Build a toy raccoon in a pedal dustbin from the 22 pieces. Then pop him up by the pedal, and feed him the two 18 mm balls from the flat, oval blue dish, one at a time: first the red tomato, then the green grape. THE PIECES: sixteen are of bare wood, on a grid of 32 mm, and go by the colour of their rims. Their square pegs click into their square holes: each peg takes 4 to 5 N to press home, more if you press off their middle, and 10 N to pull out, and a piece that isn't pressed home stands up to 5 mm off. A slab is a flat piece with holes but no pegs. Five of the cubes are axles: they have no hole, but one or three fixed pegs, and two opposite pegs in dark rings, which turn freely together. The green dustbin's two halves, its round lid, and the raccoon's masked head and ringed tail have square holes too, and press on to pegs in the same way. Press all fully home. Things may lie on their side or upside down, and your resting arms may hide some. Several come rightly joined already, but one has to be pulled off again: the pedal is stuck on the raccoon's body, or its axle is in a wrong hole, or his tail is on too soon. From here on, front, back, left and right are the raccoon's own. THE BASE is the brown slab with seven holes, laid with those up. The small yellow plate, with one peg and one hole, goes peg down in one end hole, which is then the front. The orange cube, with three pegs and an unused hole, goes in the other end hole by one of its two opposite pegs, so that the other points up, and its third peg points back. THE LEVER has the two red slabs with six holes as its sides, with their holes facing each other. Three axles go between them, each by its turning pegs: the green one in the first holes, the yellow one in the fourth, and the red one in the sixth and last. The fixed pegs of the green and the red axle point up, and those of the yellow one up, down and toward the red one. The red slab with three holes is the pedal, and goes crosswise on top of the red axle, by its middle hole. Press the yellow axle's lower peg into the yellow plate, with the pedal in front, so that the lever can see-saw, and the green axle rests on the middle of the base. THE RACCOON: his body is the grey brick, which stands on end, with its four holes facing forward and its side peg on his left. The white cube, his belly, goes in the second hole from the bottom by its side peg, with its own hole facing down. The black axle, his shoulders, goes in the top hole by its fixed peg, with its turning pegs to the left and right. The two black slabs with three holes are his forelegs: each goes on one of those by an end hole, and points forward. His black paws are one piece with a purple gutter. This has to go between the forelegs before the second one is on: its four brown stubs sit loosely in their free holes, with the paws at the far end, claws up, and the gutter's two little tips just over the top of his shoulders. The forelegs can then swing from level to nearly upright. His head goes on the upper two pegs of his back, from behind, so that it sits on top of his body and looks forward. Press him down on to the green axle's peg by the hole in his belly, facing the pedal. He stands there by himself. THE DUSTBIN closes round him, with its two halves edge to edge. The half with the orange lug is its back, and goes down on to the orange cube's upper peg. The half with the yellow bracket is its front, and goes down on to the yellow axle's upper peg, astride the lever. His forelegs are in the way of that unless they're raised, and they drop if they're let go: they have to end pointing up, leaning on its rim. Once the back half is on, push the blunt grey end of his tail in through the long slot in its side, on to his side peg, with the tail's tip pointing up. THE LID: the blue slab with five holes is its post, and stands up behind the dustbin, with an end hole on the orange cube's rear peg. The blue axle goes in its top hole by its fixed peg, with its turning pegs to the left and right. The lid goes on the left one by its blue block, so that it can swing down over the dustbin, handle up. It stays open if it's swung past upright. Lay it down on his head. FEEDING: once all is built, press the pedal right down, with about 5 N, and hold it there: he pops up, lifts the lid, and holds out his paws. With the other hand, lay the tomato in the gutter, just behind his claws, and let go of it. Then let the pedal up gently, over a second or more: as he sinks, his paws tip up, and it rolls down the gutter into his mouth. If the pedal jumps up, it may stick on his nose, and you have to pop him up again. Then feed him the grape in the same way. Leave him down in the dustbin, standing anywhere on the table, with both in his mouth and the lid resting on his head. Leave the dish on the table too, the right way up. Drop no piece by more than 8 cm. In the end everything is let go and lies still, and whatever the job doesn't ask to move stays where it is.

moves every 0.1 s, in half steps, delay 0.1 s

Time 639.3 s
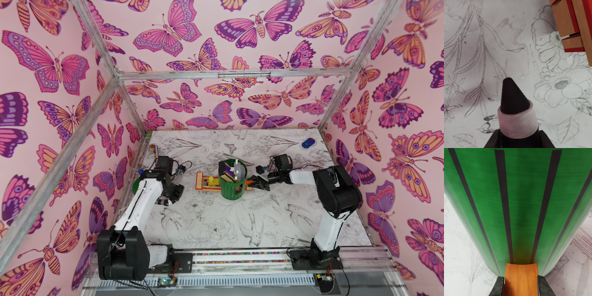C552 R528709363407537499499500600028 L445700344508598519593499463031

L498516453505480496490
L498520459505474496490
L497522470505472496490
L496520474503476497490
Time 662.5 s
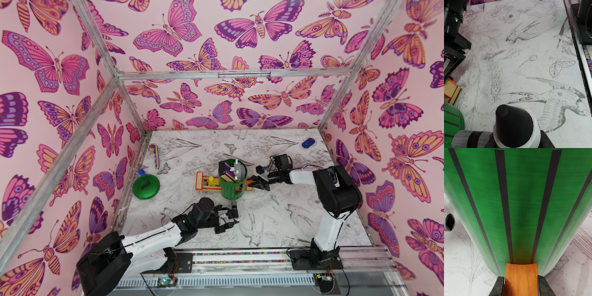C552 R528709363407537499499500600028 L513699318587546519512517402031

L517454501515508481490
L515456502516508483490
L515458502514508483490
L515458502514506483490
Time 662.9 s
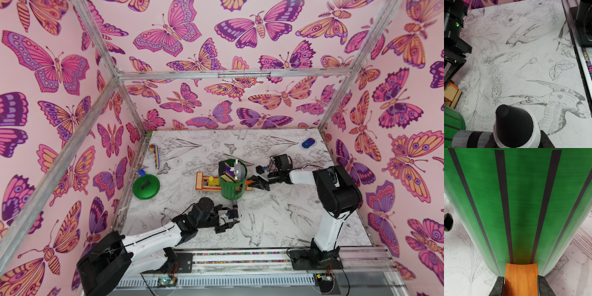C552 R528709363407537499499500600028 L514698318587545519511518402031

L515460502514506483490
L515458502514506483490
L515460502514506483490
L515458502514506483490
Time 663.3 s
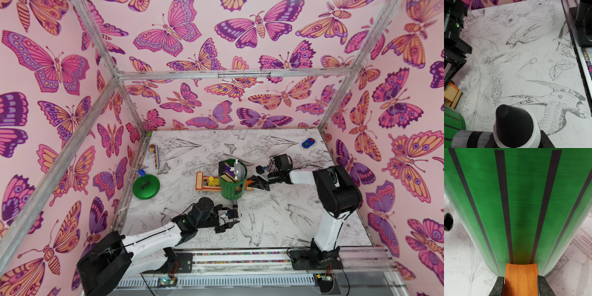C552 R528709363407537499499500600028 L513698318588545519511518402031

L515458502514506483490
L515460502512506486490
L515460502512506486490
L515460502512506486490
L515460502512506486490
L515460502512506486490
L515460502512506486490
L513464502510504486490
